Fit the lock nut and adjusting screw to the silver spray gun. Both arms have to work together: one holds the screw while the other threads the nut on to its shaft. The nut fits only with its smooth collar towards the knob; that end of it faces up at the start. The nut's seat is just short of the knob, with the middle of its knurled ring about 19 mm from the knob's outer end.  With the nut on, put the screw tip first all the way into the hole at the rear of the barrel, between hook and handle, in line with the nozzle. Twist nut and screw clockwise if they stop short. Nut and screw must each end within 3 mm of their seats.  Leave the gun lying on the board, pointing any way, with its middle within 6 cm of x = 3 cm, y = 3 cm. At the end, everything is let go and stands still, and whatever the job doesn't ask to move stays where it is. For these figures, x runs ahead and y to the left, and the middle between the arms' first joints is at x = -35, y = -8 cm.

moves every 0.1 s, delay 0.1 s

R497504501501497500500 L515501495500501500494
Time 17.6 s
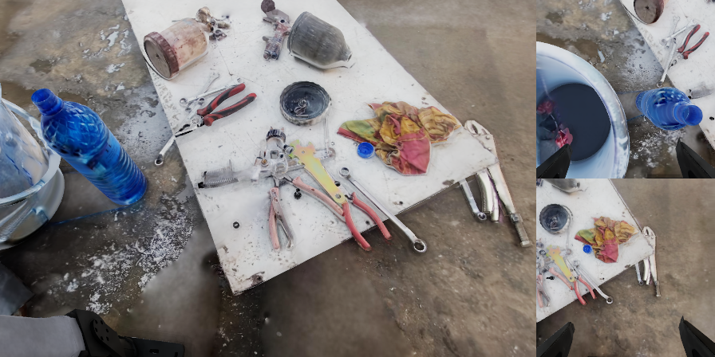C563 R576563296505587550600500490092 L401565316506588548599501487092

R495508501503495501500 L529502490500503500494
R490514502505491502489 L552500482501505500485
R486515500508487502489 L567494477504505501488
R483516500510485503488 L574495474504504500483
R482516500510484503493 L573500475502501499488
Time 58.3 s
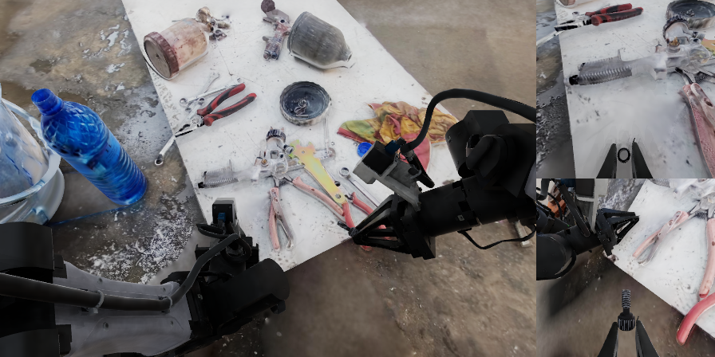C563 R526615282423564495539553575014 L476640298498547588600504501012

L508498499496503499505
L513490501496503499500
L515484501488503498500
L515479501481503496500
L518478501474503492500
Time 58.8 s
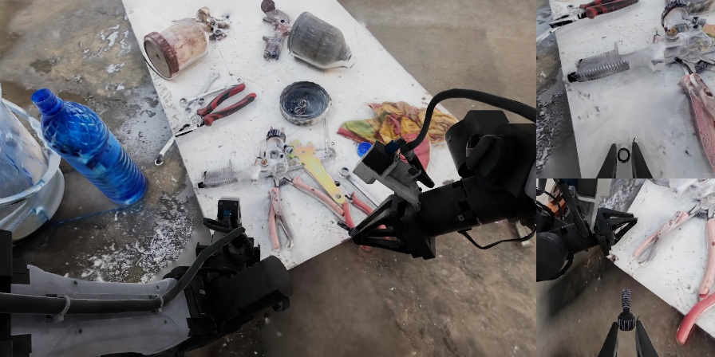C563 R526615282423564495539553575014 L475640296496561579599513496012

L520477504470501490500
L523477506469501490500
L524479506468503491500
L523483505468504493500
L521489505467505495500
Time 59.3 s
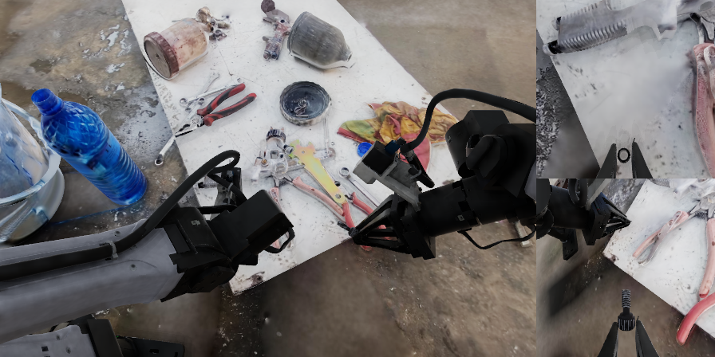C563 R526615282423564495539553575014 L477637292494593538599509494012

L518495504467506496500
L515498505468506496500
L513499507473506496500
L511500508478506495500
L508498511485505495500
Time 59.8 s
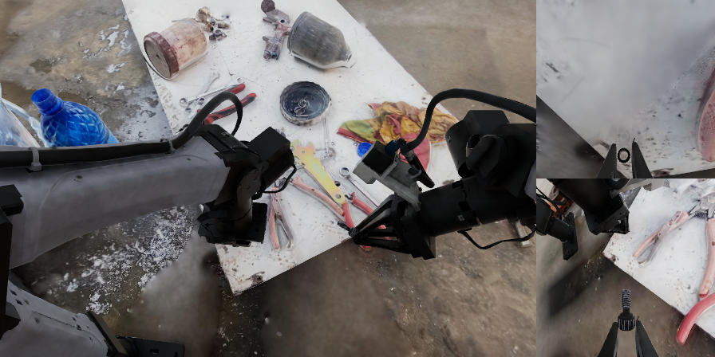C563 R526615282423564495539553575014 L478640288492599487599506489012

L506498512490505496500
L505496515497504496500
L504496516501504497500
L503496516504503498500
L502496516505503499500
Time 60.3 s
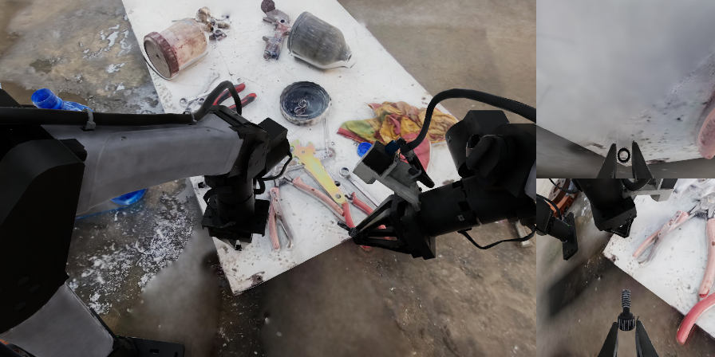C563 R526615282423564495539553575014 L479641287495596473599501486012

L501496517505502499500
L501496517506502500500
L500496517506502500500
L500496517506502500500
L500496517506502500500
L500496517506501500500
L500496517506501500500
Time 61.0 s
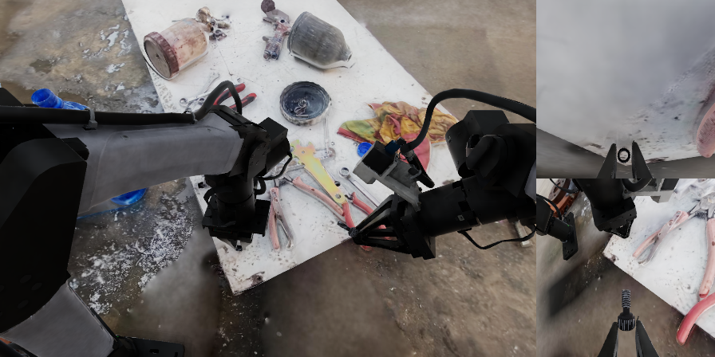C563 R526615282423564495539553575014 L480641287495596472599501485012

L500496516506501500500
L500496515506501500500
L500496515506501500500
L500496515506501500500
L500496515506501500500
L500496515506501500500
L499496512505501501500
L499497509504501501500
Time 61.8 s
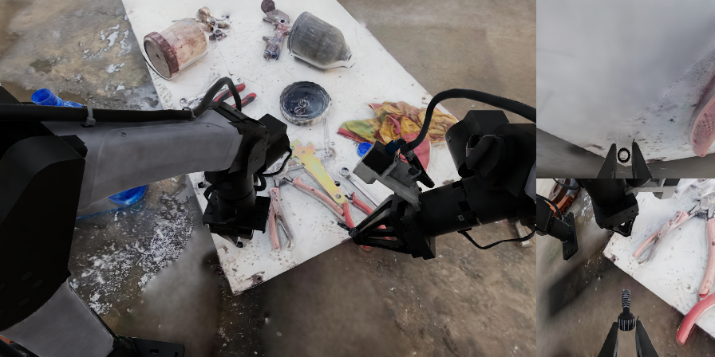C563 R526615282423564495539553575014 L480640289496597474599500485012

L499498506
L499499504
L499499504
L499499503
L499499503
L499499503
L499499503
L499499503
L499498503
L500498502
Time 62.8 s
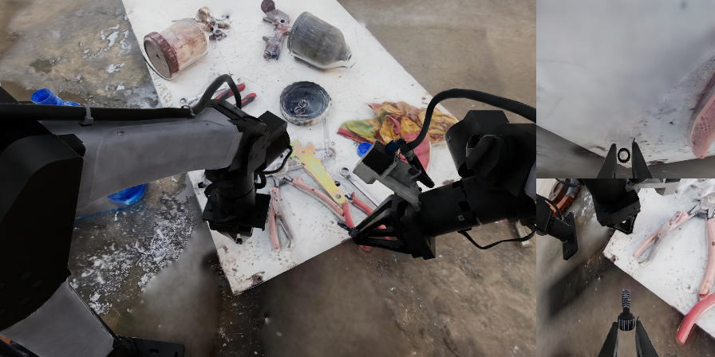C563 R526615282423564495539553575014 L479640290495597476599502484012

L501498502
L501498502
L501498502
L501499501
L501499501
L501499501
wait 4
L501500501
L502502501
L502504501
L502505500
L501506499
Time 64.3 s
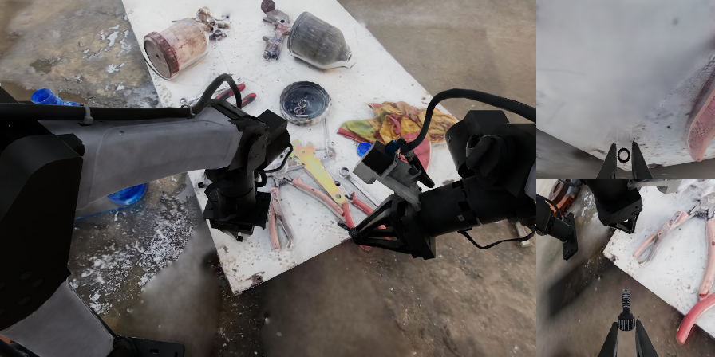C563 R526615282423564495539553575014 L480640291496597478599501484012

L500507498
L499507497
L498507496497500502500
L498506495497500502500
L498506496498500502500
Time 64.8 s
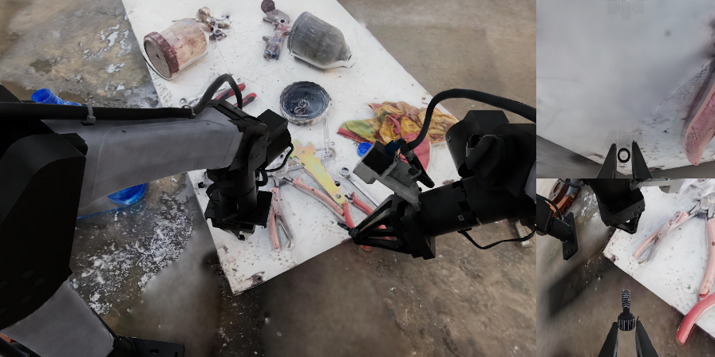C563 R526615282423564495539553575014 L481641292496598478599500484012

L498506496
L498506495498500502500
L498506495497500502500
L498506495497500502500
L498506496
L498506496
L499506496
L498506496
L498506495
L498506495
L498506495
L498506495
L498506495
L498506495498500502514
L498506495498500501513
L499506495498500501508
L499506495
L499506495
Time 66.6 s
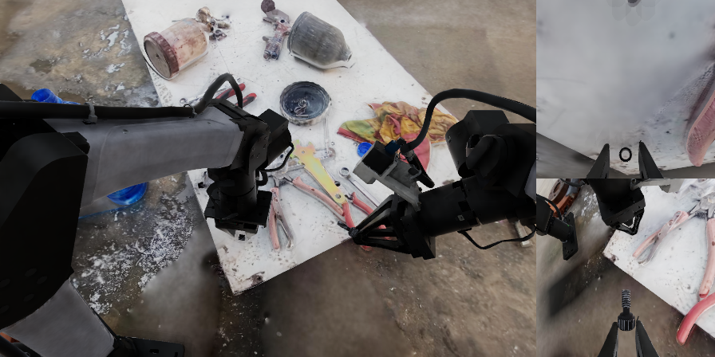C563 R526615282423564495539553575014 L480641292495598479599502484024

L499506495
L500506495
L500506495
L499506495
L499506495
L500506495
L500506495
L499506495
L499506495
L499506495
L499506495
L499506495
L499506495
L499506495
L499501495
L498496495
L498490494508500499500
L498485495519500497500
L497483494531500495500
L496483494539499495500
L493488494542497496500
L488492495542495497500
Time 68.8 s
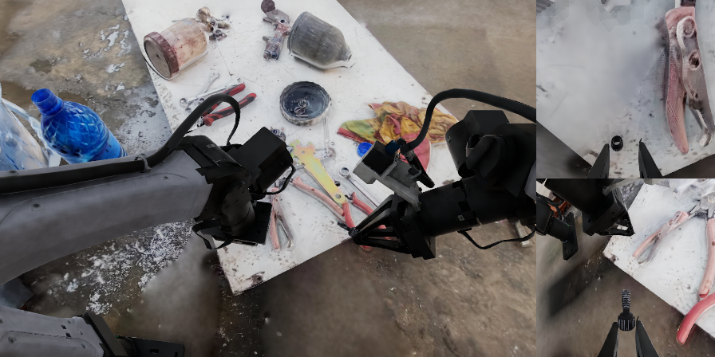C563 R526615282423564495539553575014 L483637291506598518598497479024

L485494497543493498500
L484493499545493497500
L483492502541492497500
L481491504537491498500
L482490506529492498500
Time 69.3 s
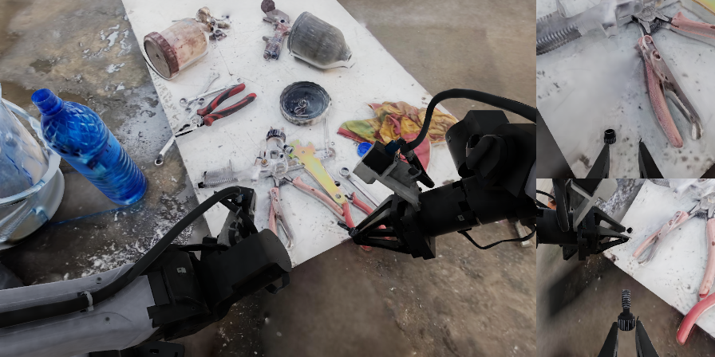C563 R526615282423564495539553575014 L483637288514575565598500479024

L483491505524493499500
L485493503516494500500
L487496502511495501500
L489498501507496500500
L491499500504498500500
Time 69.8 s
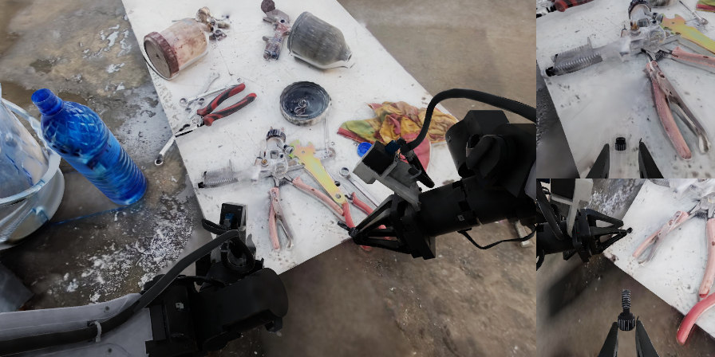C563 R526615282423564495539553575014 L481635290512560579599502483024

L492500499
L493500498
L494500498
L494500498
L494500498
L494500498
L494500498
L495499499
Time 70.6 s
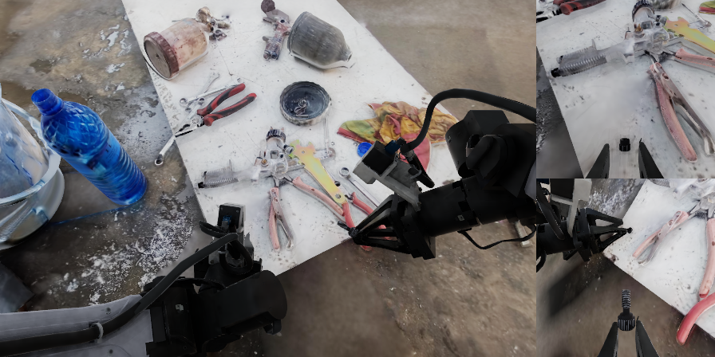C563 R526615282423564495539553575014 L480635290511559580599504484024

L498498500
L500498500
hold
hold
L500501500502500499500
L500504500502501499500
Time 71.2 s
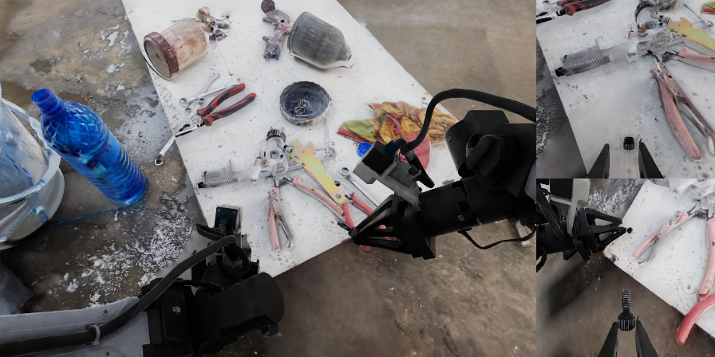C563 R526615282423564495539553575014 L480635290512558581599502484024

L499507500503502500500
L497511500503503503500
L496511500502503505500
L496509500501503506500
L497506500501502505500
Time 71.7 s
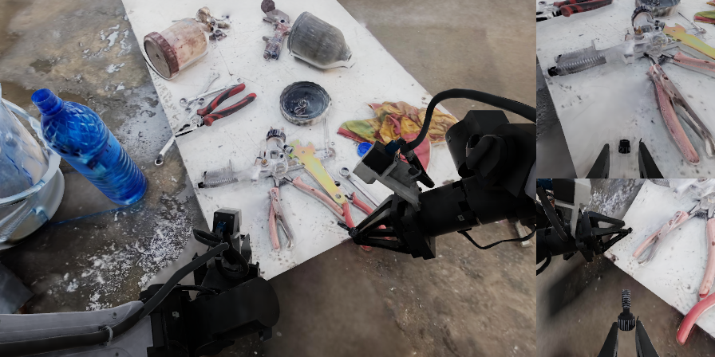C563 R526615282423564495539553575014 L480637290515554583599499483024

L498505500501502504500
L497504499500502504500
L497504499500501504500
L498503499500501504500
L498503499500501504500
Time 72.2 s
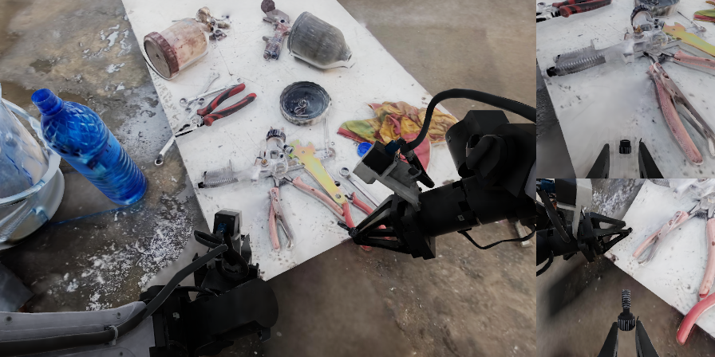C563 R526615282423564495539553575014 L480637290515553583598499482024

L498503499500501504500
L498503499500501504500
L498503500499501504500
L498503500499501503500
L498503500499501503500
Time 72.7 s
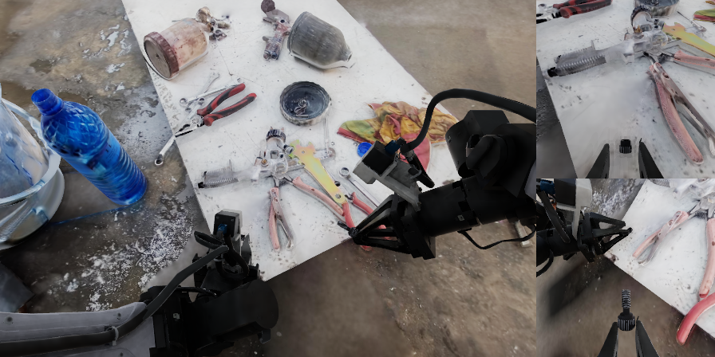C563 R526615282423564495539553575014 L480637290515553583598500482024

L499503499499501503500
L499503499499501503500
L499503500499501503500
L499503500500501503500
L499503500500501503500
L499503500
L499502500
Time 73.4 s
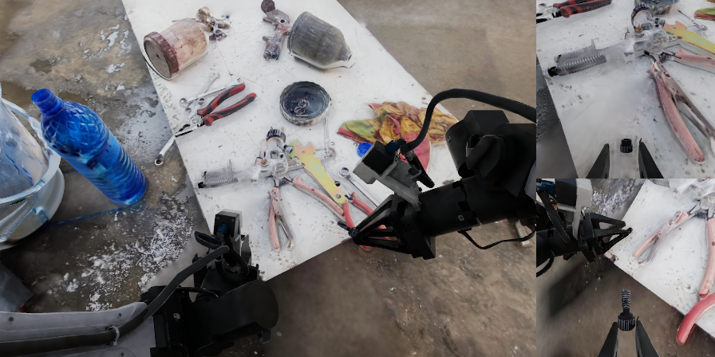C563 R526615282423564495539553575014 L480638290515553583598501482024

L499502500
hold
hold
hold
hold
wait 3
